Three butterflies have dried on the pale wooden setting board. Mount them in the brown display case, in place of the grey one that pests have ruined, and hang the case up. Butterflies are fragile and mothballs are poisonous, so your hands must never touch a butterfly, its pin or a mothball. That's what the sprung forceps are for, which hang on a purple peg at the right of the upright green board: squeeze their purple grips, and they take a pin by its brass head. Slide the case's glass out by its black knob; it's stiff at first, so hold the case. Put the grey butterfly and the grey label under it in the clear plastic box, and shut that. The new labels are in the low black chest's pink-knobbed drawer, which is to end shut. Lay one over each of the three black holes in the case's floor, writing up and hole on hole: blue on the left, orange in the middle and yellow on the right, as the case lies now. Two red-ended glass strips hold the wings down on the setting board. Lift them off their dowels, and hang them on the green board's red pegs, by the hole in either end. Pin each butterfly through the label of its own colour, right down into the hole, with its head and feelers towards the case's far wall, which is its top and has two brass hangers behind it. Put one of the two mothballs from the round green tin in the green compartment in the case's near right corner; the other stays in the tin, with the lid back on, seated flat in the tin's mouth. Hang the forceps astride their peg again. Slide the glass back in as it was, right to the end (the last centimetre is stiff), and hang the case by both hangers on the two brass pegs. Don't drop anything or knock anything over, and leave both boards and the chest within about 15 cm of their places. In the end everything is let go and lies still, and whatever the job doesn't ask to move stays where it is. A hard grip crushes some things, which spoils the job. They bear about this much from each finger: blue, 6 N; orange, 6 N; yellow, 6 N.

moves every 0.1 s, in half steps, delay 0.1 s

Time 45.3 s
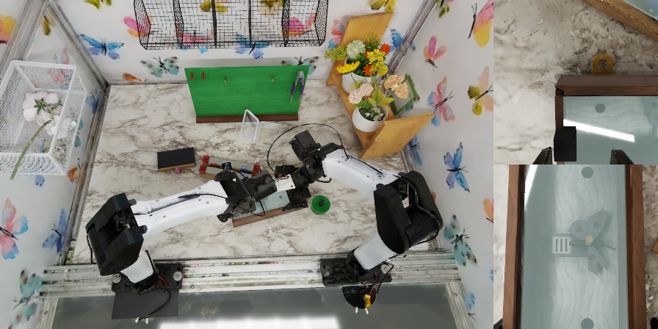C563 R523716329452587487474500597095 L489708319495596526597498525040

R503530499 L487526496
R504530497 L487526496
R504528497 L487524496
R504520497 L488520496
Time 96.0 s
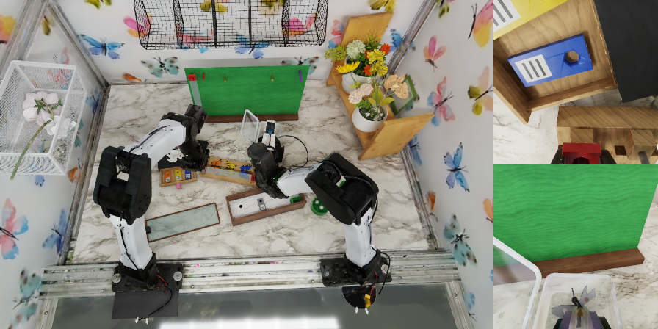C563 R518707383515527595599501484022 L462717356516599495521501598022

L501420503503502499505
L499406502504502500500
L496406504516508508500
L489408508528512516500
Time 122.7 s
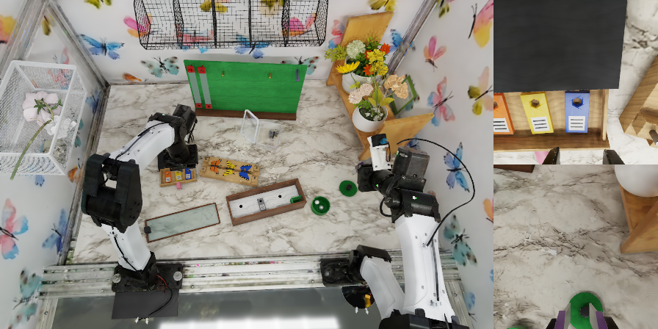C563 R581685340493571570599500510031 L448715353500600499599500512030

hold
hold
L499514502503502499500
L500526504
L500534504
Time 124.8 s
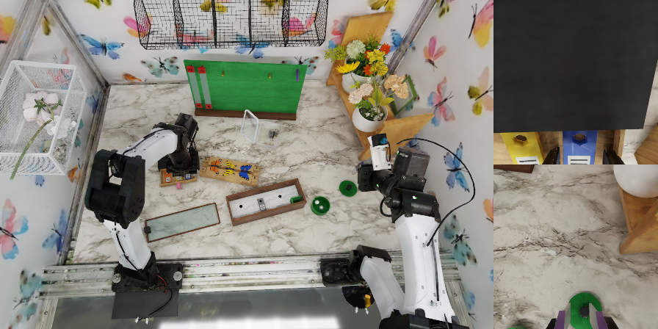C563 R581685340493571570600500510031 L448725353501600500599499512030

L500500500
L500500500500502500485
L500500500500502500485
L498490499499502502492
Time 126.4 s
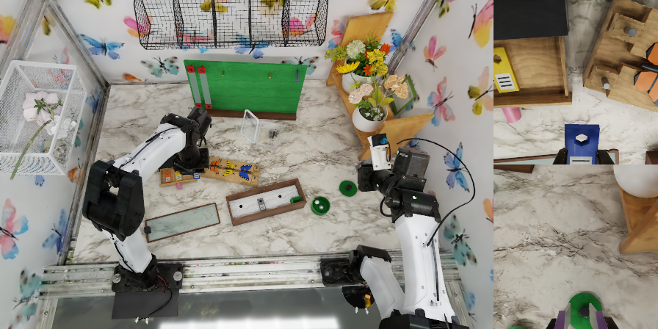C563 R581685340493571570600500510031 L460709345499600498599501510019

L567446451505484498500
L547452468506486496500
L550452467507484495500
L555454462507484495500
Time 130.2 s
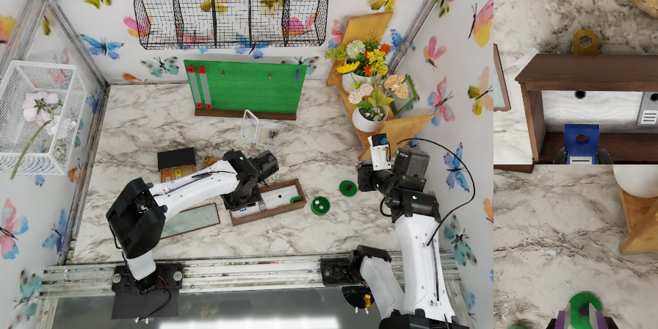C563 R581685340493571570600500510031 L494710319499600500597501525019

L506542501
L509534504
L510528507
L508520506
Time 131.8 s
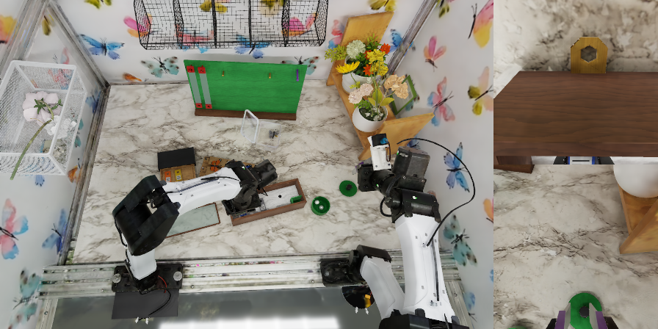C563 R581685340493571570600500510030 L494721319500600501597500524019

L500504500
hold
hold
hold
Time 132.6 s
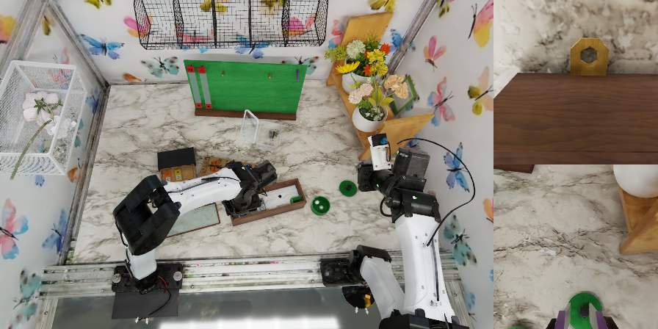C563 R581685340493571570600500510030 L494721319500600501597500525028

L498450499
L501424503
L506404505
L505394503
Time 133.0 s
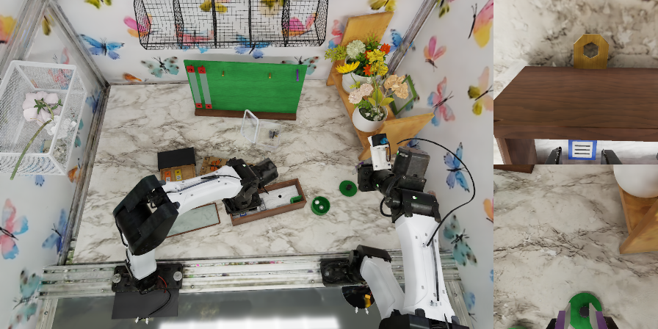C563 R581685340493571570600500510030 L495716320499600500597501525028

L517400506
L532412512501500494500
L546438519
L546470519
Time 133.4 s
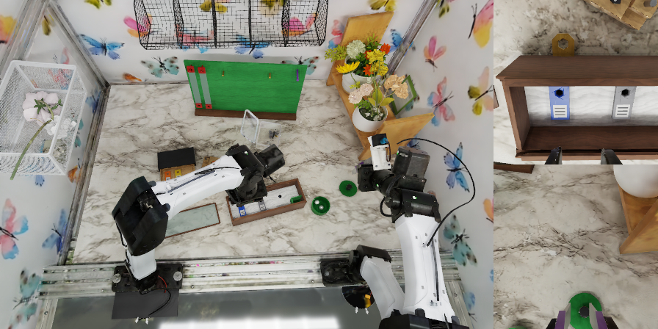C563 R581685340493571570600500510030 L501702324504600504597495525028

L538494514493500505500
L530506508493500505500
L524504505
L521504504
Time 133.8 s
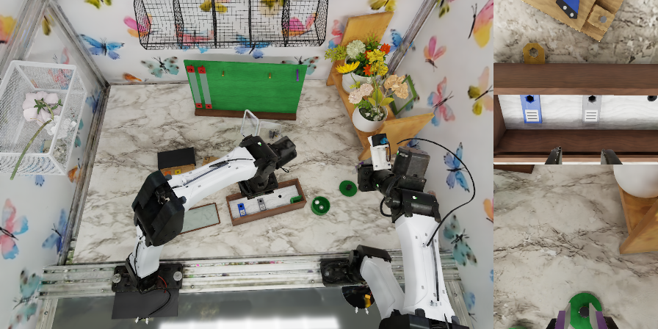C563 R581685340493571570600500510030 L507704327500600501597499525028

L521502504497500501500
L521500504
L516502504
L509504500
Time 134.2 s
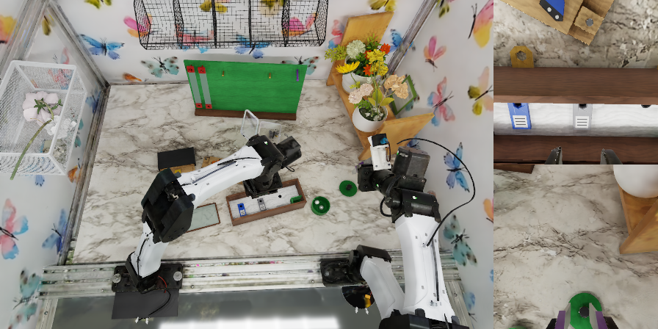C563 R581685340493571570600500510030 L509706328499600501597501525028

L506506501
L506506501
L504506500
L503506499
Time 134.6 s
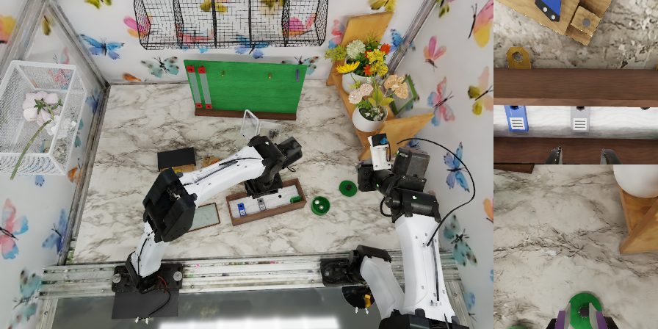C563 R581685340493571570600500510030 L509707328500600501597500525028

L503504499
hold
hold
hold
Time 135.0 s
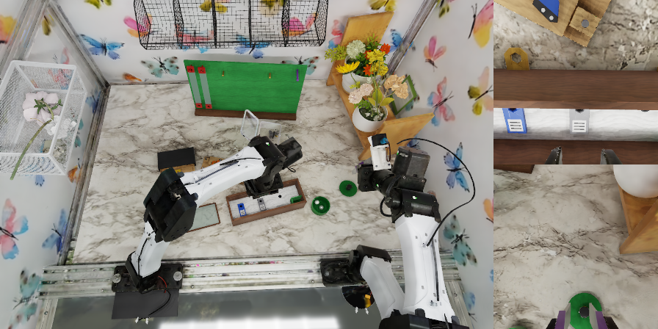C563 R581685340493571570600500510030 L509708328499600501597501525028

hold
hold
L501510498
L501522498
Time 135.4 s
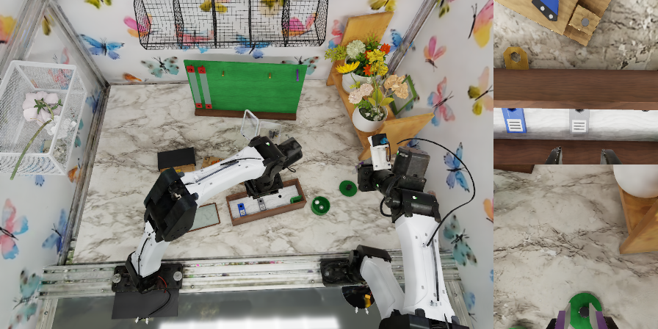C563 R581685340493571570600500510030 L509708328500600500597500525028

L502538496501502498500
L504544497
L507534499
L510526503
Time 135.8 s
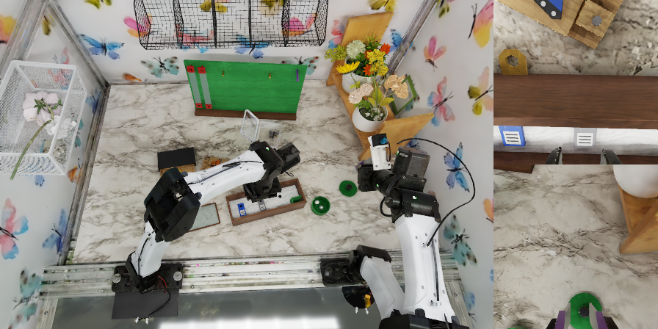C563 R581685340493571570600500510030 L508714327499600499597501525028

L510524503
L506518501
L504518502
L504518502
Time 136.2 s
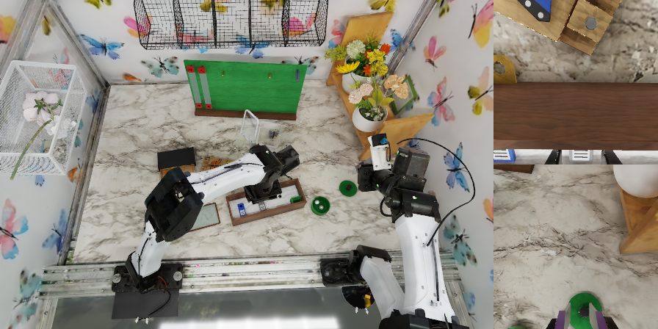C563 R581685340493571570600500510030 L509717327500600500597500525028

L502520501
L501522498
L501522498
L501520498
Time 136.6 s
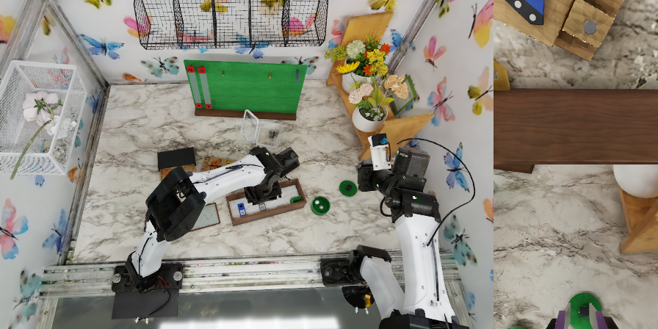C563 R581685340493571570600500510030 L509719327500600500597500524028

L502514501
L502508501
L502504501
hold
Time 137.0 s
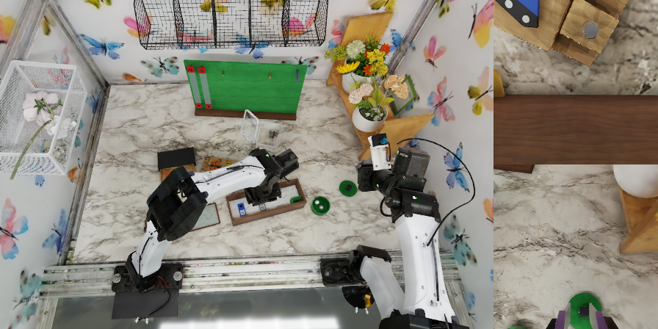C563 R581685340493571570600500510030 L509721327501600500597499524028

hold
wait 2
L499502497499500502487
L499502497499500502487
L497490496499500502493
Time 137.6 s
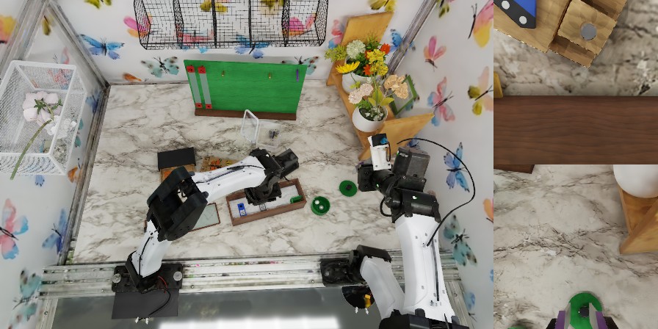C563 R581685340493571570600500510030 L510721327501600501597499524020

L496476496
L496452500
L496426503
L499404506503500499506
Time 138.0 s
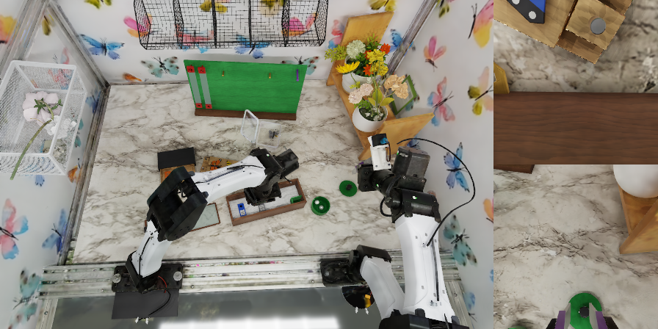C563 R581685340493571570600500510030 L509718327499600500597501524020

L498396504
L495400515512504495500
L495402529521506488500
L496414552533512488500
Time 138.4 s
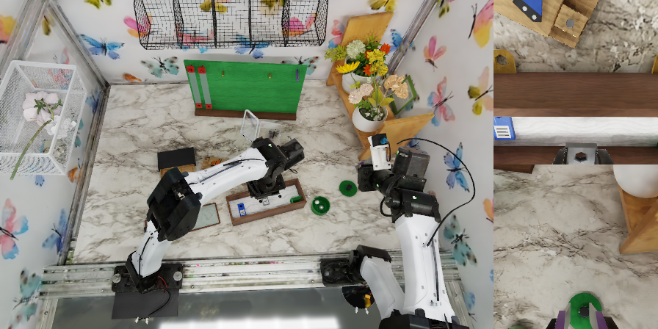C563 R581685340493571570600500510030 L511708329501600502597499524020

L504414576546516485500
L507424597555518485500
L513430612559520485500
L515436617562520488500
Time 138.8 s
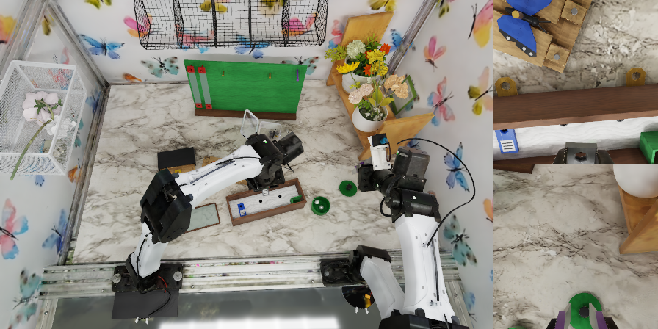C563 R581685340493571570600500510030 L512703339507598521599490514020

L515440617563522491500
L517442618565522495500
L516440620567520496500
L519434623569518496500
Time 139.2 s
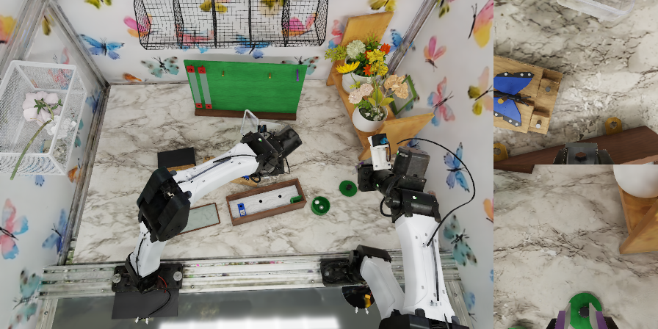C563 R581685340493571570600500510030 L514703351510592539599489502020

L520434626568518498500
L520436626569516501500
L520444626568514503500
L518460621564512505500
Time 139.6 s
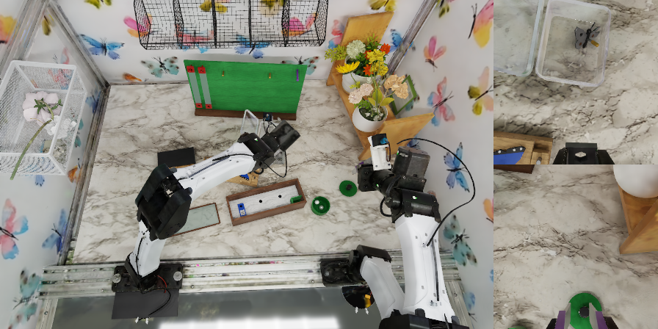C563 R581685340493571570600500510030 L516699366514578561599490490020

L516474611557508506500
L512480593548506506500
L510482574540502505500
L507482557533502501500
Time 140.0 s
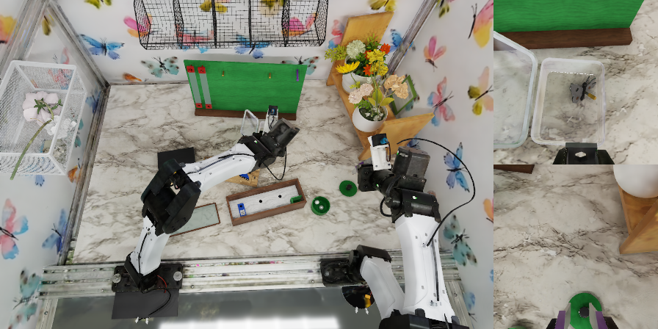C563 R581685340493571570600500510030 L518702377514567573599498483020

L505484547527500500500
L502486541522498500500
L501486538519498498500
L499488533517496497500
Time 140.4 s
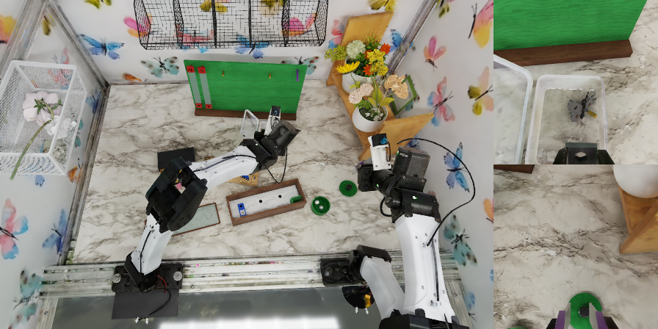C563 R581685340493571570600500510030 L520704380514562577598501481020

L497490528515496496500
L496492525513496497500
L495492524513496497500
L496486522513496497500
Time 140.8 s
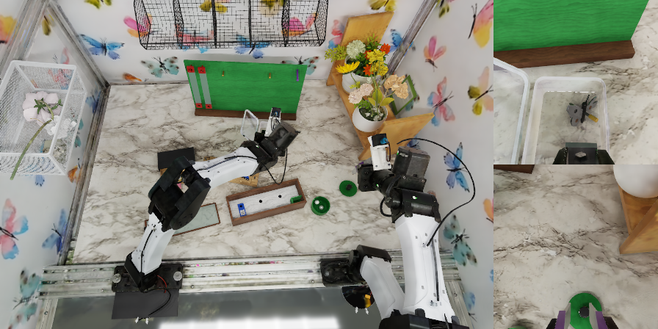C563 R581685340493571570600500510030 L520707381514561578598501481020

L496480522511496496500
L496476522511496496500
L496476522511496496500
L496476522511496496500
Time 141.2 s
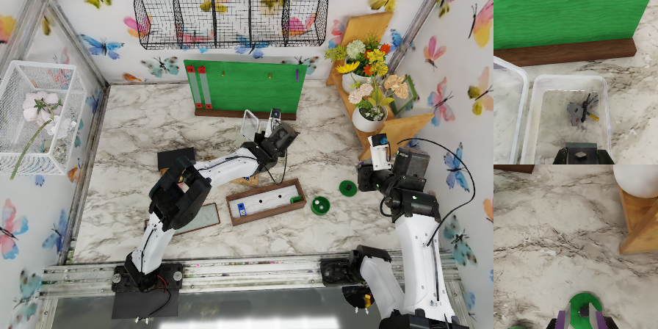C563 R581685340493571570600500510030 L520707382514560578598501482020

L496478521511498496500
L499482515508498497500
L501488507
L502494501
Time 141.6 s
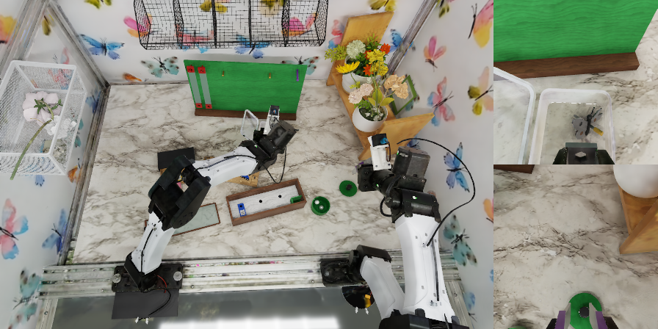C563 R581685340493571570600500510030 L519705384513557581599501483020

L503496499
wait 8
L504508497
L504518497498502499500
L503530499
L501540498
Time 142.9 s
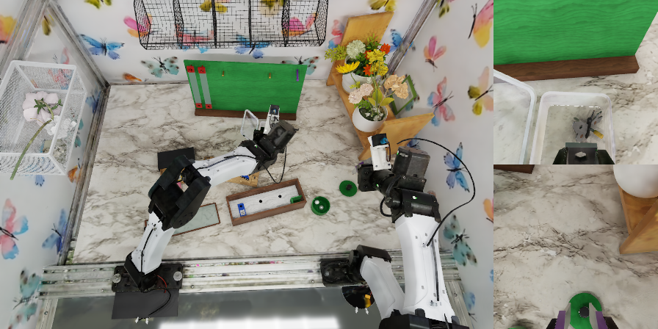C563 R581685340493571570600500510030 L519705384514556581599500483020

L502548496
L500550496
L500542496
L502536496
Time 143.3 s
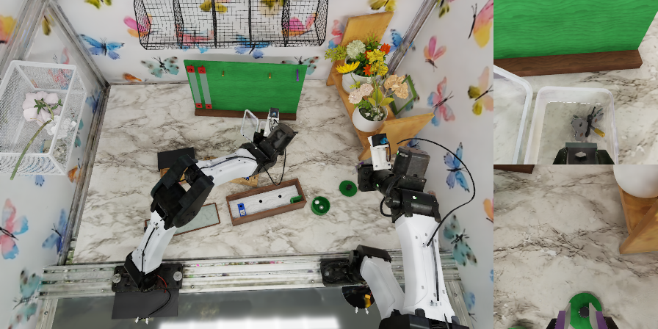C563 R581685340493571570600500510030 L519710384514557581599501483020

L502528496
L502530496
L500534496
L500536496
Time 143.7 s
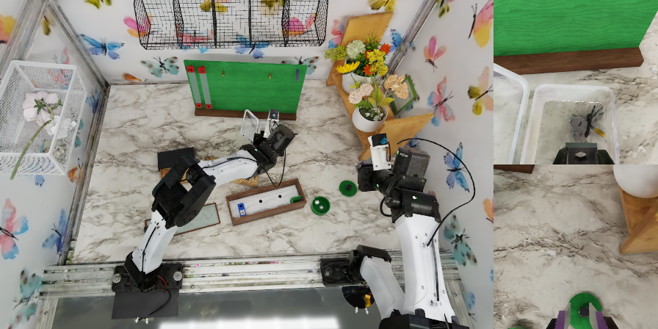C563 R581685340493571570600500510030 L519711385514556581599500483020

L498532495
L498526495
L498522495
L500520496
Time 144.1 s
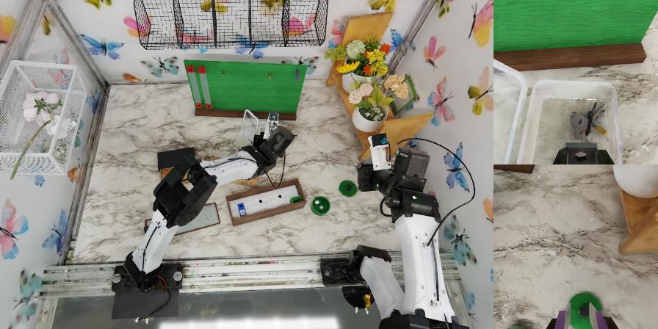C563 R581685340493571570600500510030 L519712384514556581599500483020

L500520496
L500520496
L500514496
L502508496
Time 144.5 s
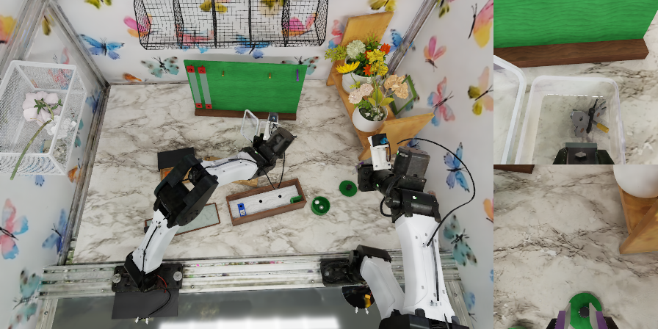C563 R581685340493571570600500510030 L519715384514557581599501483020

hold
hold
hold
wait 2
L500498500500500500514
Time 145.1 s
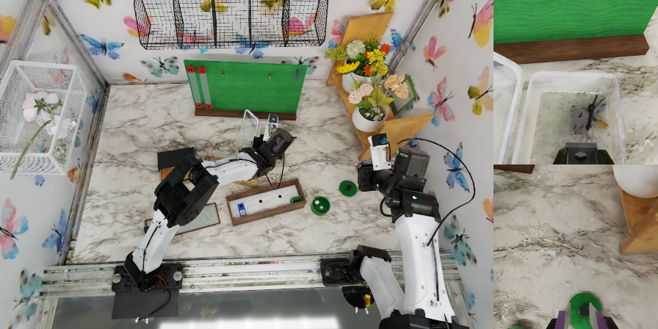C563 R581685340493571570600500510030 L519715384514558581598500482021

L500498500500500500509
L500486500500500500505
L500474500
L500448500
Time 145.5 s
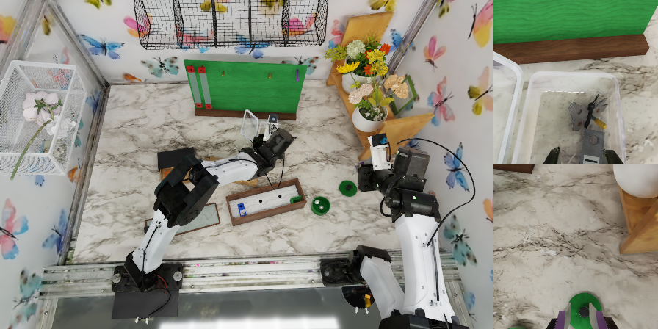C563 R581685340493571570600500510030 L519715384514558580598500482029

L500422500
L500394500
L498372499505502494500
L482364487502500492500
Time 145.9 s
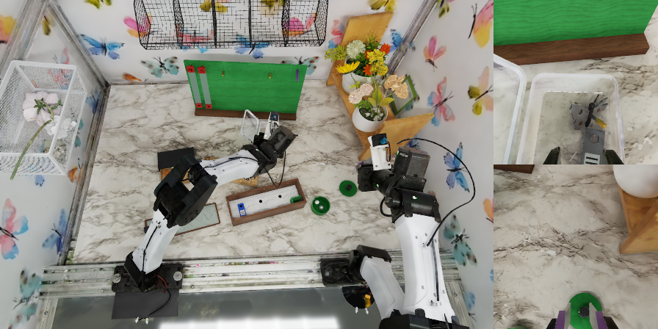C563 R581685340493571570600500510030 L519708383513560579598502482029

L467366477497498492500
L444392465486494493500
L428420457477492493500
L425444458474490494500
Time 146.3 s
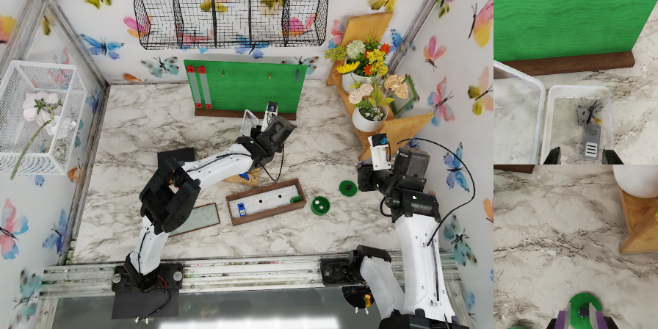C563 R581685340493571570600500510030 L515696380515563577598499482029

L413470454470488496500
L407490449465488498500
L404500445464488500500
L403502449463486497500
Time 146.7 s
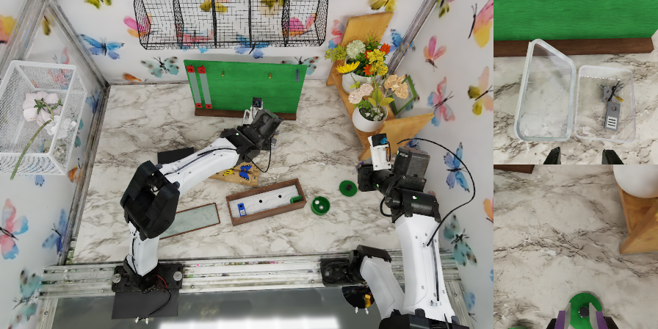C563 R581685340493571570600500510030 L503695375511573567599496488029

L402502451464486496500
L405504453466486496500
L404506454465488498500
L407510453465488498500
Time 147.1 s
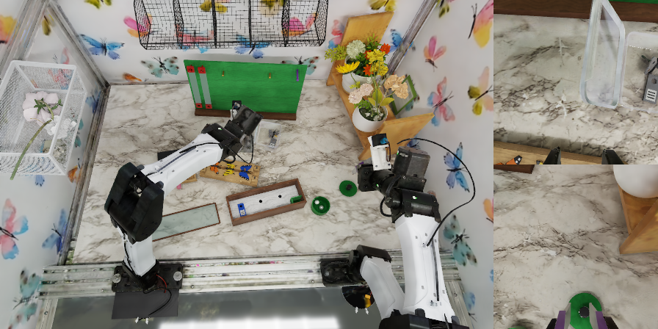C563 R581685340493571570600500510030 L488699370507584553600494497029

L409510454465488498500
L408512452465488498500
L409510450467488499500
L408512447467488499500
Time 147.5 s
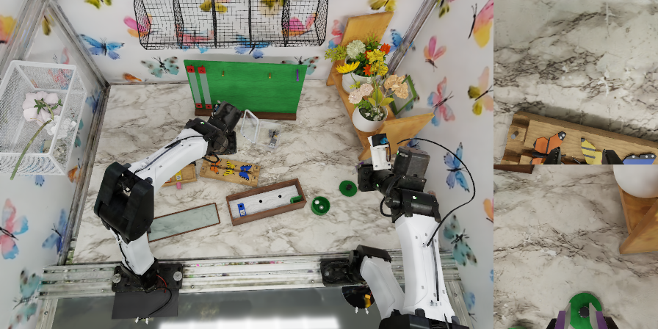C563 R581685340493571570600500510030 L476703367504591540600494505029

L435500456476492499500
L437500457476494499500
L432502457476494499500
L415510451471492499500
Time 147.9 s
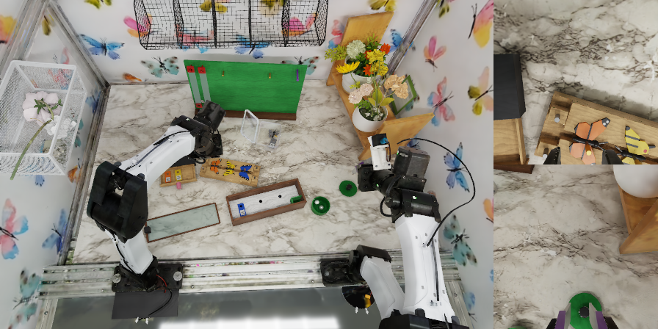C563 R581685340493571570600500510030 L466707363502596529599494511029

L430502456478494500500
L436502454477494502500
L441502453478496500500
L435506452475496501500
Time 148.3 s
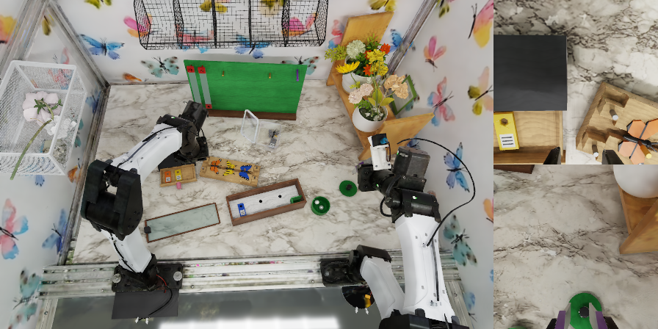C563 R581685340493571570600500510030 L456710360501598518599496517029

L439504456478496500500
L449502459481496502500
L462504461482498500500
L466504461482498500500
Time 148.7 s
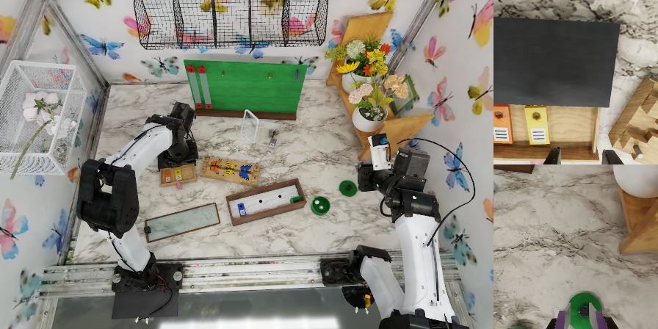C563 R581685340493571570600500510030 L448713357500599511598498521029

L467504463484498501500
L471504465484498501500
L477504466486500502500
L480502468487500500500
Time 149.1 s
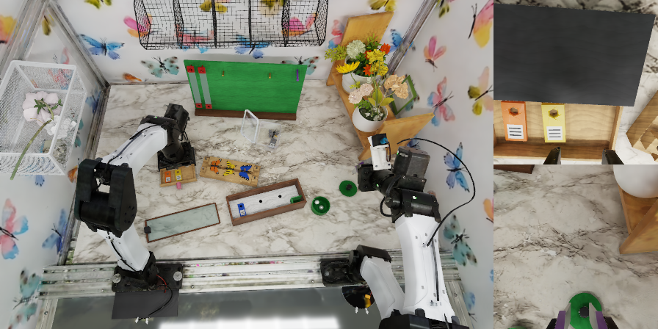C563 R581685340493571570600500510030 L444714356500600507597498522029

L480506468485500499500
L478506469484498501500
L478506469484498501500
L482506469486500502500
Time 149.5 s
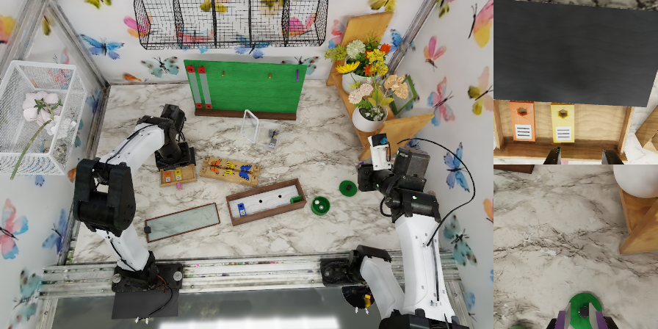C563 R581685340493571570600500510030 L442715355501600506597498523029

L488504470487500500500
L492502471488500501500
L491500473488500501500
L491500473488500501500
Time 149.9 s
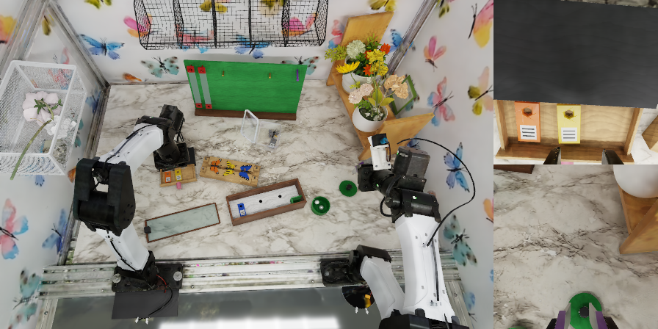C563 R581685340493571570600500510030 L441715355500600504597498523029

L491500473488500501500
L494500477490500502500
L496500482493500501500
L498498490
